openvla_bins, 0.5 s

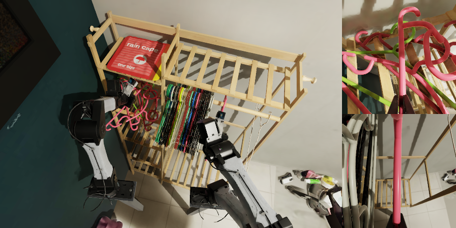R 191 84 814, 28 -19 94, 93 30 -22, 5. L -215 -100 1059, 35 -20 92, 83 53 -20, 8. Camera 921, 1 -51 -86

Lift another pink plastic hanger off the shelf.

127 131 139 126 129 129 0 128 128 128 128 128 128 0
